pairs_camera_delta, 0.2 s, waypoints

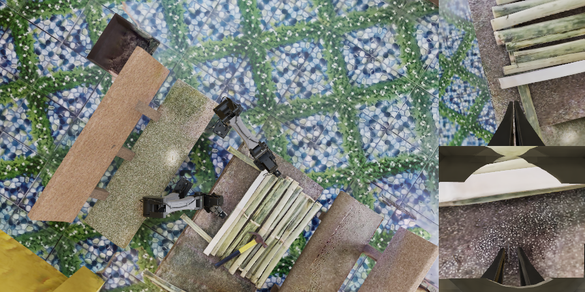R -12 340 1996, 39 35 85, -68 73 1, 24. L 254 98 1884, 29 32 90, -74 68 0, 3. Camera 2012, -2 0 -100

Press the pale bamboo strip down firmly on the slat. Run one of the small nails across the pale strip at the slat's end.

R: position x=-4 y=+1 z=+1 rotation rx=-0.2 ry=-0.4 rz=+0.2 grip=+1 | L: position x=-5 y=-17 z=+1 rotation rx=+1.4 ry=-0.6 rz=-0.9 grip=-1
